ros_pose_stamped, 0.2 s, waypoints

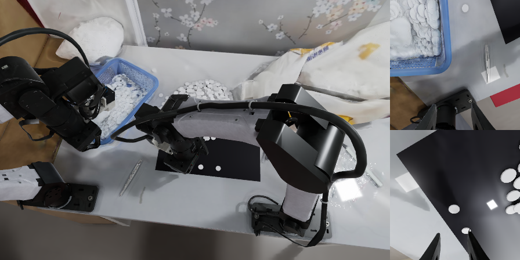R 116 -32 37, -4 -9 -100, 92 -39 0, 30. L 118 208 145, 7 -4 -100, -51 -86 0, 40. Camera -106 -81 704, 44 6 -90, 11 -99 -1
right_pose: {position: {x: 0.1158, y: -0.0318, z: 0.0366}, orientation: {x: 0.834, y: 0.550, z: -0.041, w: 0.026}}
right_gripper: {position: 0.0303}
left_pose: {position: {x: 0.1177, y: 0.2079, z: 0.1448}, orientation: {x: 0.964, y: -0.262, z: 0.039, w: 0.011}}
left_gripper: {position: 0.0396}

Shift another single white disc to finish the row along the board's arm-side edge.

right_pose: {position: {x: 0.1260, y: -0.0452, z: 0.1113}, orientation: {x: 0.834, y: 0.551, z: -0.003, w: 0.003}}
right_gripper: {position: 0.0300}
left_pose: {position: {x: 0.1178, y: 0.2079, z: 0.1447}, orientation: {x: 0.964, y: -0.262, z: 0.039, w: 0.010}}
left_gripper: {position: 0.0404}
